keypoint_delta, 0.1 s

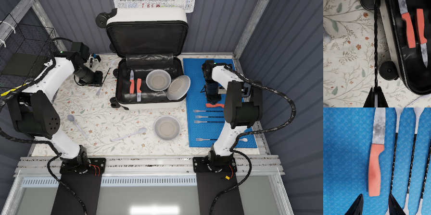R 283 760 502, 30 96 2, 4 0 -100, 36. L -298 669 535, 20 94 28, 97 -15 -19, 6. Camera 827, 1 86 52, 100 -1 0

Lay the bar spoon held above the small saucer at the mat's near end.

R480465486476504509487505501 L523493467506499491518498494
